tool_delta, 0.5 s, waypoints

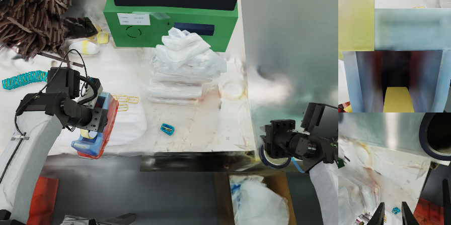R 289 606 191, -14 86 48, 3 49 -87, 26. L -233 611 235, 6 96 26, 98 -1 -21, 66. Camera 743, 0 92 39, 100 0 0

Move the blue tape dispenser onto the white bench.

R491503495517489481499 L506583512495493522459
